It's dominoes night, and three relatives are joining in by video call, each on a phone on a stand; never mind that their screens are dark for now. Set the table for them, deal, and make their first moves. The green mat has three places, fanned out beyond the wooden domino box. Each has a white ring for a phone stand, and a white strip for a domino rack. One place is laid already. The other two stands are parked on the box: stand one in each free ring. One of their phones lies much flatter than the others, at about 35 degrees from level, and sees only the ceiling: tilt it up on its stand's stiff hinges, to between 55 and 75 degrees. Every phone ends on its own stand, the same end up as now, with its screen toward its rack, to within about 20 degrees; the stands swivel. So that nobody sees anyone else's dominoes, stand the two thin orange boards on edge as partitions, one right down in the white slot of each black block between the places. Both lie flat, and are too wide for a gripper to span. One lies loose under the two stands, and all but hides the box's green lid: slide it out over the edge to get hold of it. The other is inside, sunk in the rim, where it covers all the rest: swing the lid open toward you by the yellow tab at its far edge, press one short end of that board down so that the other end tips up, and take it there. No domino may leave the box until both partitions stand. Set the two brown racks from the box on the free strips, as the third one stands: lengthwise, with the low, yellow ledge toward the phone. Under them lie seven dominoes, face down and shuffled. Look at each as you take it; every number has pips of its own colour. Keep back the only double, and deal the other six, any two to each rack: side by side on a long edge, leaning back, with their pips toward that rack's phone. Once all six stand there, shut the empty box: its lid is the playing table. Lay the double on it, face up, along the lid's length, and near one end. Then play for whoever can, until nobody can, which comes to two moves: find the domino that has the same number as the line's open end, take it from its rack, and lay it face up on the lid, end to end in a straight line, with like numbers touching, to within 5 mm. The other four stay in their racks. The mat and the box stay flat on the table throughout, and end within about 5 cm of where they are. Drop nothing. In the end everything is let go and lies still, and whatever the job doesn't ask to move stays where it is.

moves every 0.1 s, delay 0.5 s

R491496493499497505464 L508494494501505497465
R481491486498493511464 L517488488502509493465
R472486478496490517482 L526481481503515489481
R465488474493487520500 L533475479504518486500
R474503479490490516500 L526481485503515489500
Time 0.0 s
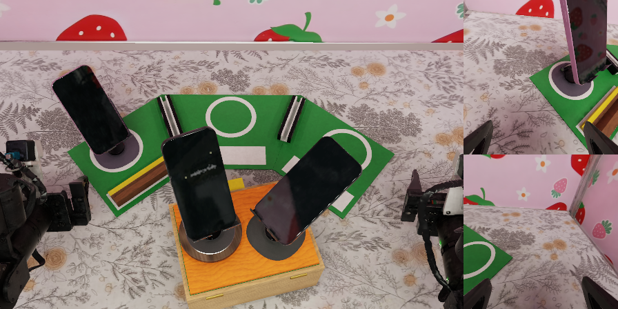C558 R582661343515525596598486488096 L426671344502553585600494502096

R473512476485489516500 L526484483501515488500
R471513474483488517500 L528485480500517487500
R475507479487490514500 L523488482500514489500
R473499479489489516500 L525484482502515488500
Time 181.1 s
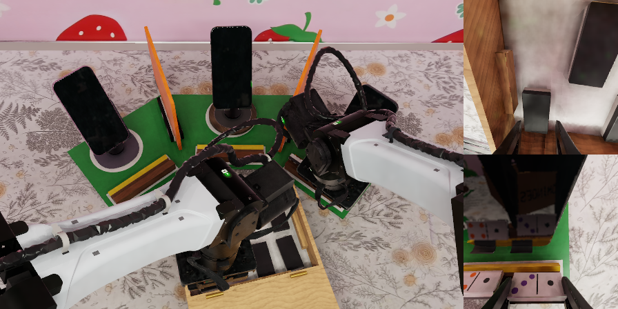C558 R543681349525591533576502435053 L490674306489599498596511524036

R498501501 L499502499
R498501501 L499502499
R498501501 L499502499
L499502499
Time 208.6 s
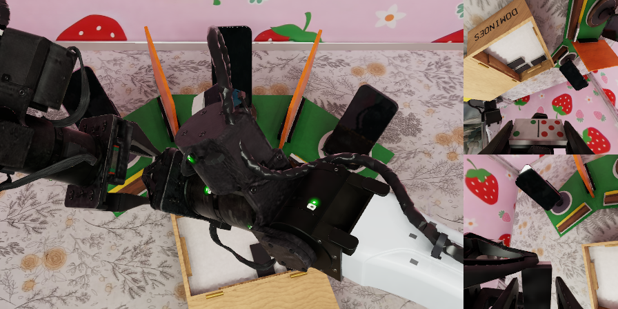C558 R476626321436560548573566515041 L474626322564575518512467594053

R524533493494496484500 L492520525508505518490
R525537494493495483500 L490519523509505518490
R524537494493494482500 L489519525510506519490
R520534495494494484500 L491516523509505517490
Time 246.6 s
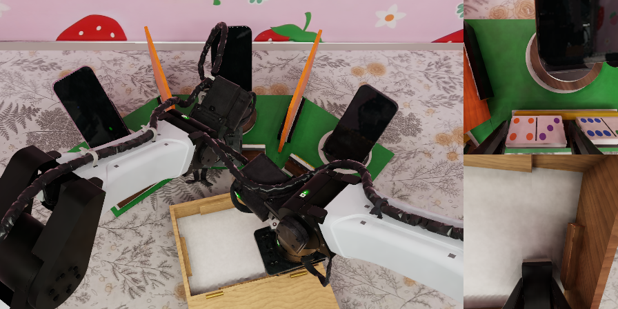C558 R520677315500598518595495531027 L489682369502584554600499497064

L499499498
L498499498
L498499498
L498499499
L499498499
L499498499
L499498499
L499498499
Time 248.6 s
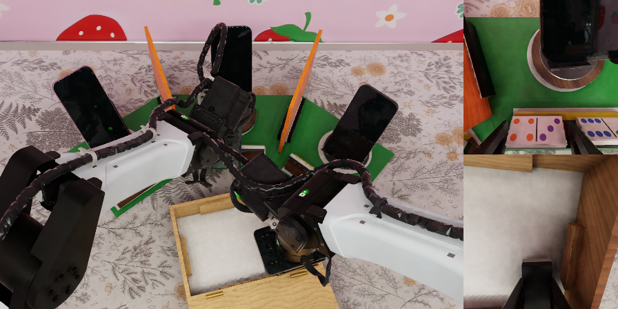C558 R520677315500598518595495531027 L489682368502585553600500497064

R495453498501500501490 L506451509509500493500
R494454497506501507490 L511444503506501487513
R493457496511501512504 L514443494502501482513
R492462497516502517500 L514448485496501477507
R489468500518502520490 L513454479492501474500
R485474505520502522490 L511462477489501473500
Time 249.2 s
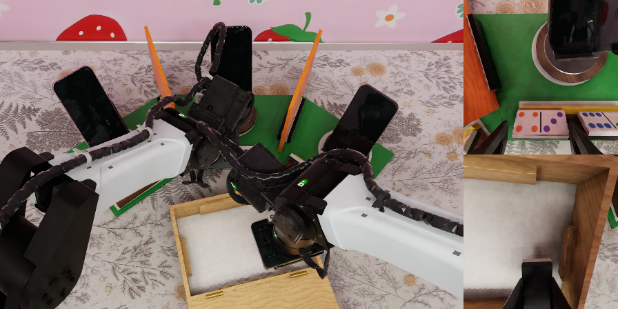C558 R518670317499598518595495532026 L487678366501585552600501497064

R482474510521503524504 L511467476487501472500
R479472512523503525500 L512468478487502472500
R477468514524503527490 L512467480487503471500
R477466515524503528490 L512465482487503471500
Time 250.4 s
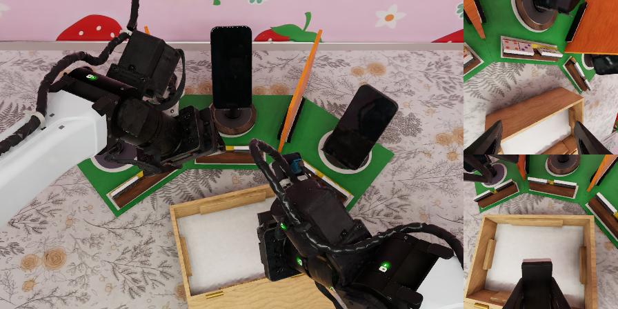C558 R509656318457568559590525536026 L486652345552584517583446510076

R481448511526502532504 L509458478489505469500
R481451509526502532500 L510457475489505469500
R483449507526502532490 L511456474489505469500
R489451505521501526490 L511462482494504476500
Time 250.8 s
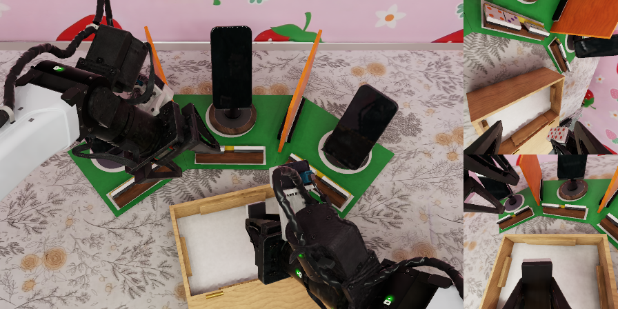C558 R505652320447549569585534541026 L485647340568574505572433519076

R492448503520501525504 L514466485495504478500
R494449501519501524500 L516470488497503479500
R495459500518501522490 L517473488497503480500
R497467498514500517490 L515473494500503483500
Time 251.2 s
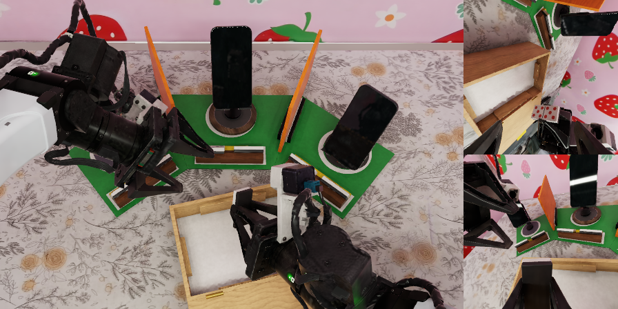C558 R499648323440521577576543548026 L485640330583555492554422532076

R501468496512500514504 L517474500504503486500
R503468495509500512500 L518477503506502488500
R503474495507500509490 L518481503507502490500
R503481495505499507490 L517481504507502490500
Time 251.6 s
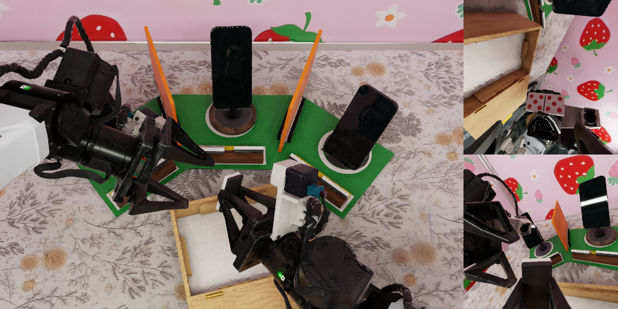C558 R496642325439503579570548553026 L487638325589544487546421540076

R502484495504499506504 L516481506508502491500
R501484494504499506500 L516482505507502491500
R500485494504498505490 L516483504507503492500
R498485494504497504490 L514483504507503492500
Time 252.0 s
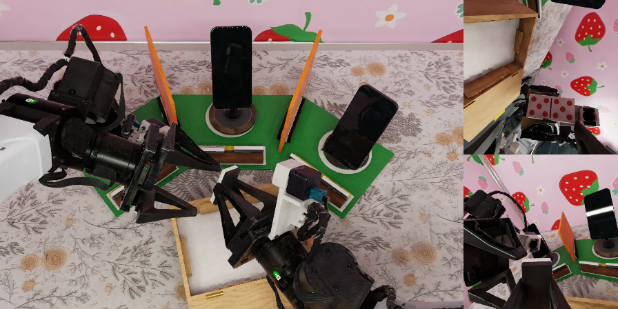C558 R495638326440494580568549555026 L490637323591540486542420542076

R496487494503496504504 L512484504507503493500
R495488494503496503500 L510485504507503493500
R495489495503496503500 L510486504507502493500
R495490495502496502490 L510487504507502494500
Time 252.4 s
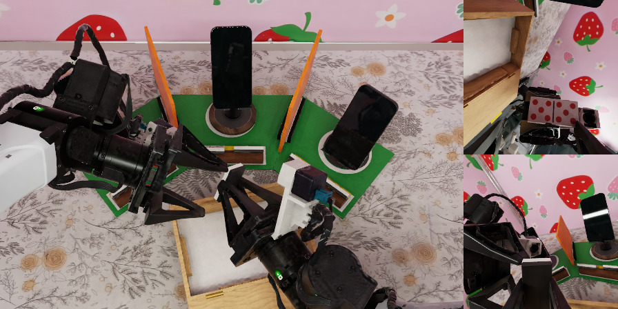C558 R497637326442492581568550553026 L492637324591538487540419542076

R495491495502496502490 L509488504507502494500
R495494495501497501504 L508490505506502495500
R494498496501497500500 L507494505505502497500
R494501496500497499500 L506496505504501498500
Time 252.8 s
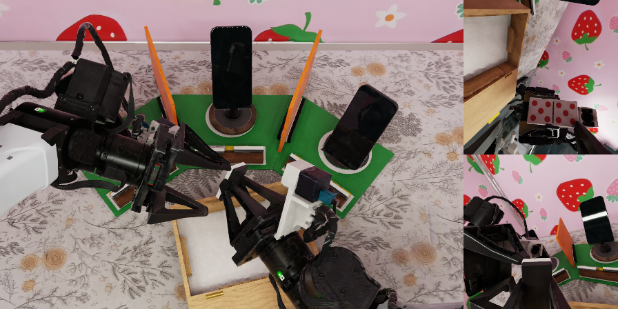C558 R497636326443490581568550554026 L493636324592537487539418542076

R494501496500497499490 L506497505504501498500
R494501497500497499490 L506497505504501498500
R494501497500497499504 L509496506504501498500
R494501497500497499500 L511495508504501498500
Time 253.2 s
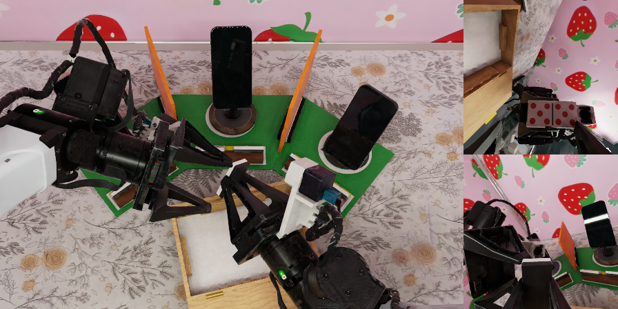C558 R498634326443488581567551555026 L493633324593534486537416540076

R494501497500497499500 L513494508505501498500
R494501497500497499490 L515494510505501499500
R494502496500496499490 L517493511506501499500
R493503496500496499504 L518494512506502499500
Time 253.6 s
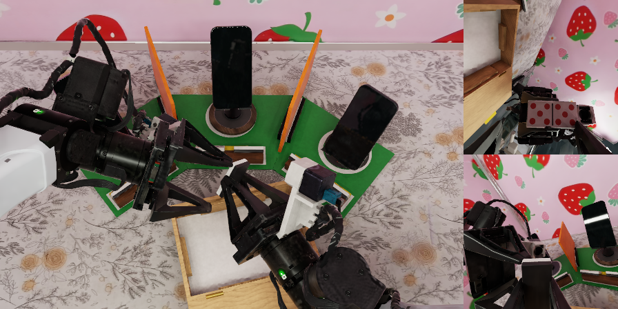C558 R498634326443488581566551555026 L493633324593534486537416540076

R491505495499495498500 L516496511505502499500
R490508494499495497500 L514499510505502499500
R488509493498494496490 L512501508504501499500
R488510493498493496490 L512501508504501499500
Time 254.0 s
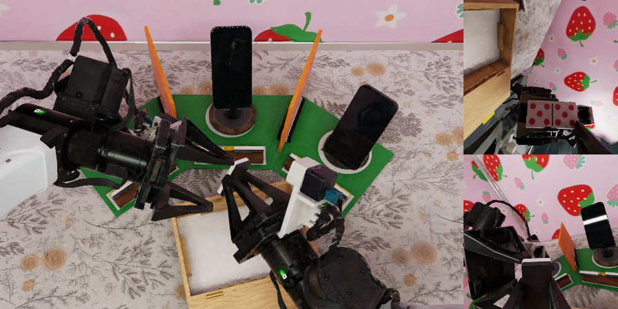C558 R498632326444486582567551554026 L494632324593534487536416541076

R488510493498493496504 L512501508504501499500
R488510493498493496500 L511502508505501499500
R488510493498493495500 L511502508505501499500
R488510493499493495490 L511502507505502499500
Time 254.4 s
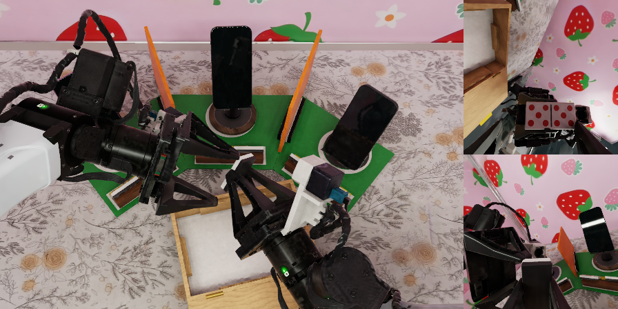C558 R499631327446485583566552554026 L495631325593534487536416540076

R488510493498493495490 L511502507505502499500
R488510493498493495504 L511502507505502499500
R488510493498493495500 L513501508504501499500
R488510493498493495500 L516501509504501499500
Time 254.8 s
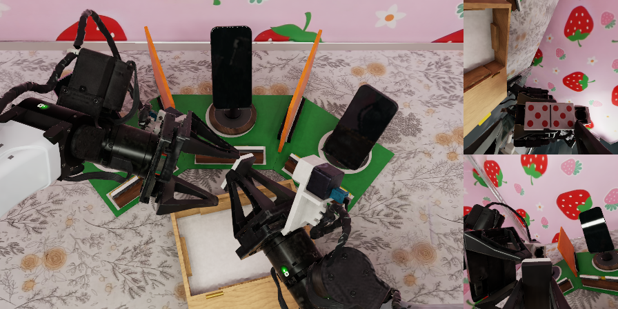C558 R499631327446484583566552553026 L496631325593533487536416540076

R487510493498493495490 L517500510504502499500
R488511493498494495490 L518500511505502500500
R503512507497503496504 L511496515504500499500
R510512513497508496500 L507492517505499498500
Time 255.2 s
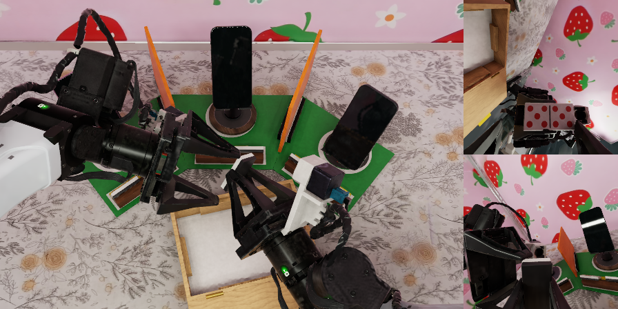C558 R499631327446484583566552553026 L496631325593533487536415540076

R509511512497508497500 L504492516505498497500
R508509511497507498490 L502494514504498497500
R507508509498506498490 L501494513504499497500
R505507506498504498504 L501495512504499498500
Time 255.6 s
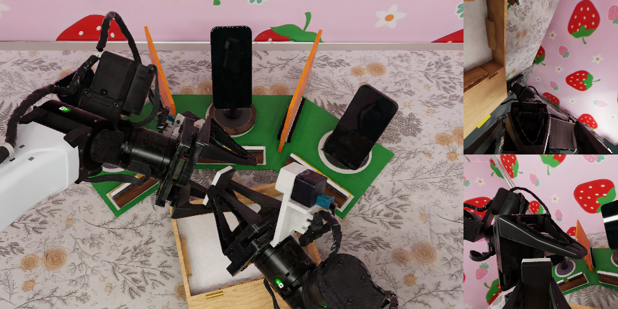C558 R493631321435484574559551563026 L501632324592535483539416539076

R503506504 L500495511504499498500
R501504501 L501495510504500498500
R499503500 L501495507504500498500
R498503499500499500490 L501495506503500498500
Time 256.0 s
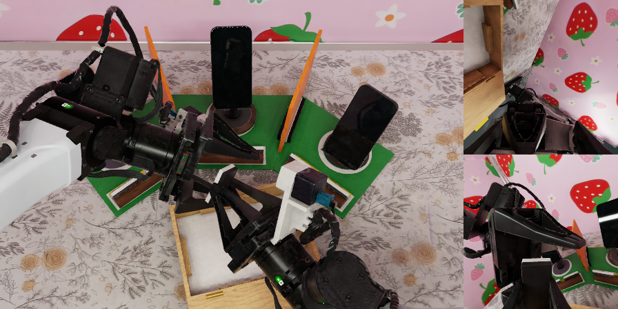C558 R494632323437486577562550560026 L502632325593535485538416539076

R497504498 L500495503503500498500
R497504498499498499504 L500496503
R498504498 L499496502
R498504498499498499490 L499496501
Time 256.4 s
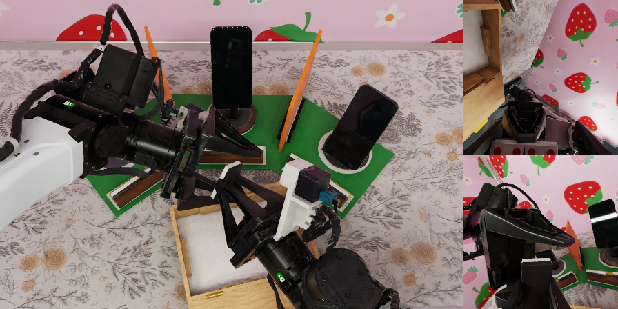C558 R496633325440487579565550557026 L502632327593535485538415538076

R498504498 L499497501
R498504498499499499504 L499497501
R498504498 L500497501
R498504498499499499490 L499497501
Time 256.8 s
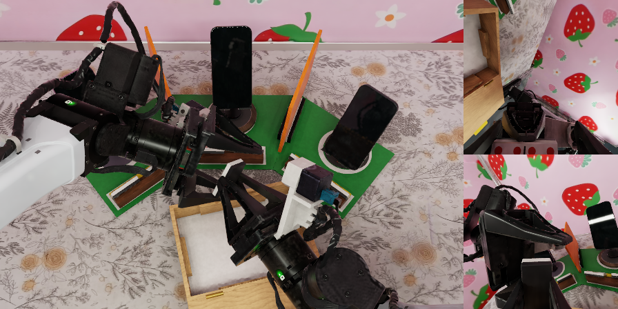C558 R496633325441486580565551557026 L503632327593534486537415537076

R498504498 L499497501
R498503498499499499504 L500497501
R498504498 L500497501
R499504498499499499490 L500497500
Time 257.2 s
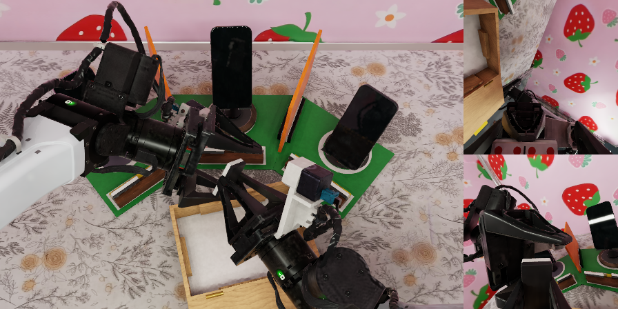C558 R496632325441486580565551557026 L503632327593534486537415537076

R499504498 L500498500
R499504498499499499504 L500497500
R499504498 L500498500
R499504498 L500498500
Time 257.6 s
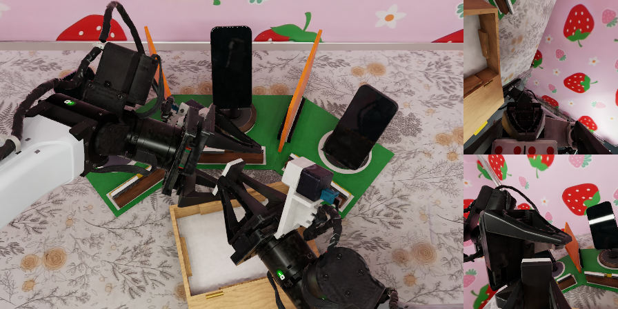C558 R496632325441486580565551557026 L502631328593534486537415537076

R499504498499499499490 L497501498
R499504498 L494505496
R499504499499499499504 L490507494
R499503499 L488508492
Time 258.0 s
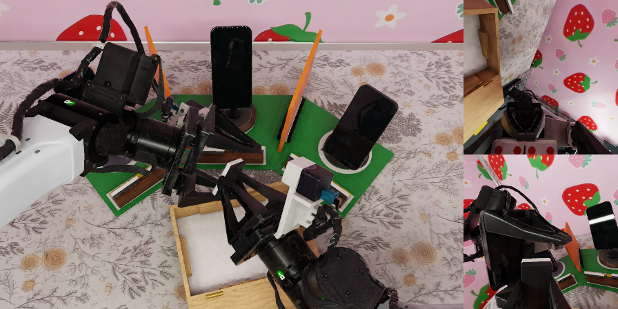C558 R496632325441486580565551557026 L502631328593534486537415537076

L490506490
R502498501501501501490 L491503487
R503497502 L491501486
R504497502501502501504 L490501486497501502500
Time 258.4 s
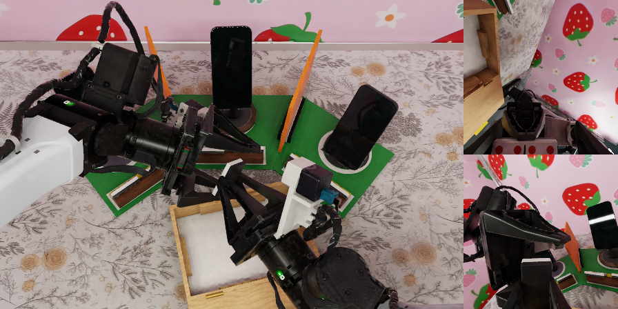C558 R496633325440488579565550557026 L501632328594533486535414536076

R504497502 L489501485496501502500
R503498502500502501490 L492503484495502502500
R503498503 L494504484494502502500
R503497503501502501504 L497505484493502503500
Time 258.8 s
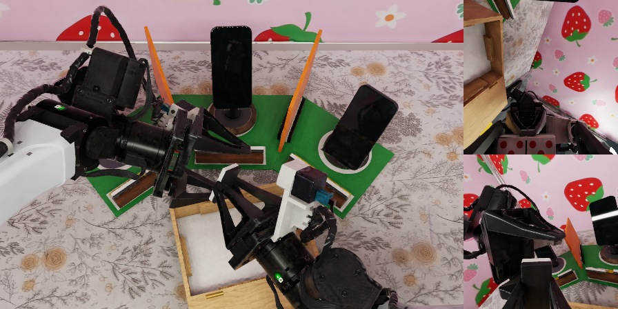C558 R495634324439488578564550558026 L498632328594532488534412533076

R502490503502502503500 L499507484492501504500
R502487503503502504500 L499509484491501504500
R502487502503501504490 L499509484491501504500
R502487502503501504490 L499510485491501504500
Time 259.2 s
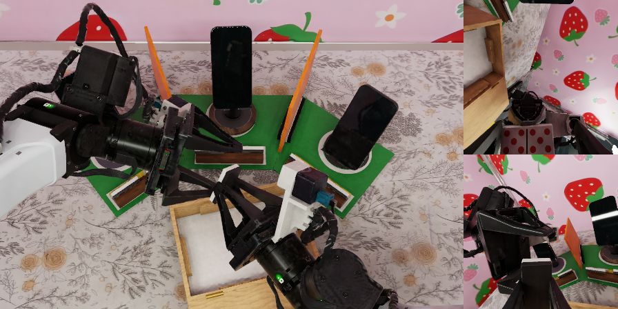C558 R495636324438491578565550557026 L496631329594531489533410530076

R502488502503501504504 L499510488492500504500
R501489502502501503500 L498511490492500504500
R501490501502501503490 L499510491493500503500
R501490501502501503490 L500508493494500502500
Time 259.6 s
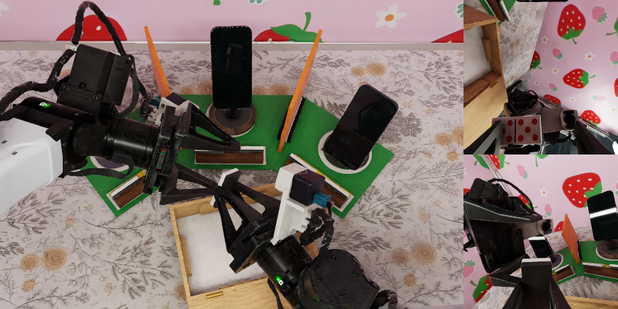C558 R495637324438492578565550557026 L496630328594531489533410529076

R501491501502501503504 L501505494495501502500
R501491501502501502500 L502502495496501501500
R500496500 L501498501
R500501500499500499490 L500496506503499498500
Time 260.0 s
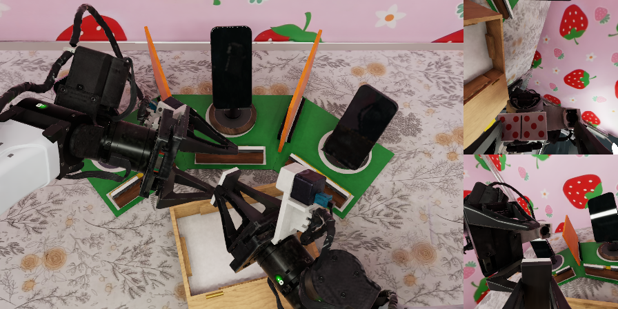C558 R495636324438491578565550557026 L495631327594532488534412532076

R500503500 L500496507503499498500
R499503500499499498504 L501497506503499499500
R499504500 L501497505503500499500
R499504499 L501498504
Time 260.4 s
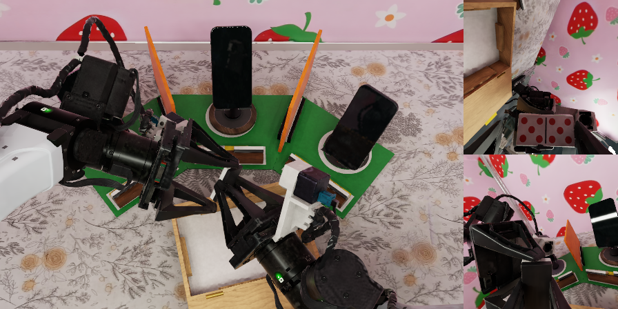C558 R495633324440487579564551558026 L495634323593534485537415538076

R498504499499499499490 L500498504
R499503499 L501498503
R499503500500500499504 L501499502
R499503500
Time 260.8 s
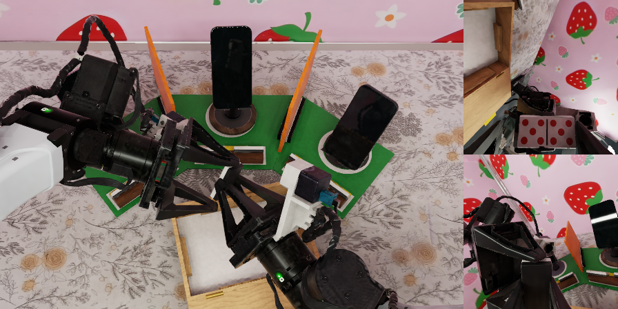C558 R496633324440487579564551558026 L496633324593533485537415537076

R500502500500500500490
R500502500
R500502500500500499504
R500502500
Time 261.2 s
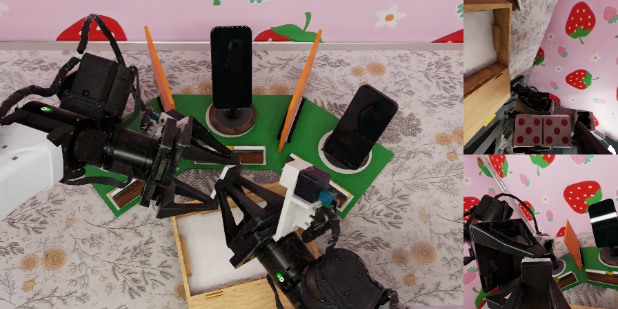C558 R496633324440487579564551557026 L496632324593533486536414536076

R500502500500500499490
R500502500 L500501500499500500469
R500502500500500500504 L500501500499500500469
R500502500 L500501500499500500484
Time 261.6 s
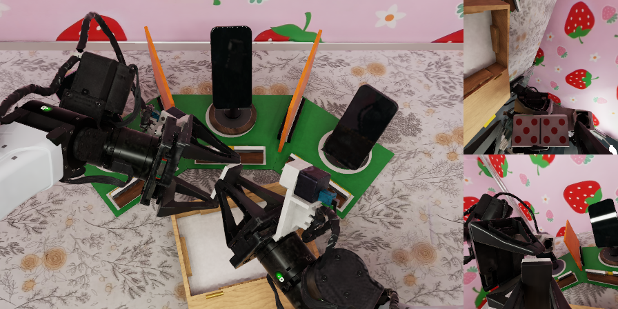C558 R496633324440487579564551557026 L496632324593533486536414535076

R500501500500500500490 L500502500499499501493
L500501500499500501493
R500501500500500500504 L499502500499499501492
hold
